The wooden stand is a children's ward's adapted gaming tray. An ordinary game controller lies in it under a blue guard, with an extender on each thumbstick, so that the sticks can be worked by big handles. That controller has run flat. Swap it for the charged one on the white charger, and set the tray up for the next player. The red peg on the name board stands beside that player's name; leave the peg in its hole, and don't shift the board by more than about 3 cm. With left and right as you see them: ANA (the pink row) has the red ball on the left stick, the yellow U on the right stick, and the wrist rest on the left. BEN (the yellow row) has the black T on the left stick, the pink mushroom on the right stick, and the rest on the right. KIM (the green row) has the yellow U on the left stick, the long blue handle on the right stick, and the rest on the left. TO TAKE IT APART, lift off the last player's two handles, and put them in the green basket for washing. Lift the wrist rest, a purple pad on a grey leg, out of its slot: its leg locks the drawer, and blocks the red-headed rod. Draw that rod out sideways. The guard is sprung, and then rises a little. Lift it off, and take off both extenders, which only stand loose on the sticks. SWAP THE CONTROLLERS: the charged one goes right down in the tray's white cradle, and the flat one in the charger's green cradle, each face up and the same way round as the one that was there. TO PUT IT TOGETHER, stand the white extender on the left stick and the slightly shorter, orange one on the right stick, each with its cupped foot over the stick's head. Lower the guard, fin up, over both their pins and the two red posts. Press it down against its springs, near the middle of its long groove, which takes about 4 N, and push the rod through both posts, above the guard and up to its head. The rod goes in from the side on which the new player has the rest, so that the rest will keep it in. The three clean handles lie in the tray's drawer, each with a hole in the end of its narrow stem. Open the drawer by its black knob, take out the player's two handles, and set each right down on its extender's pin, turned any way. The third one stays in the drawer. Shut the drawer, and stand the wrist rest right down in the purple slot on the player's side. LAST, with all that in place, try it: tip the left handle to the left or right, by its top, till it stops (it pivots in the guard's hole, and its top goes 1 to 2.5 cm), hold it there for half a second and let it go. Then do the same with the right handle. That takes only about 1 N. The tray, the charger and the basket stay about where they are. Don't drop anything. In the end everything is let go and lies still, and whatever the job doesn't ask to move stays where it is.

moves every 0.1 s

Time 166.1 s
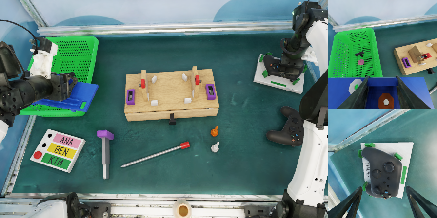C562 R610660378522596519468526409090 L425616339517567572597501477052

R503519506
R503516507
R502516505
R502514504
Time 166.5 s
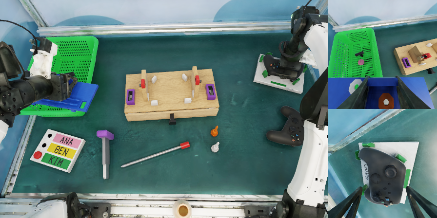C562 R610663379523595520468527409090 L425616339517567572597501477052

R501514503
R501516502
R502517502
R501516502
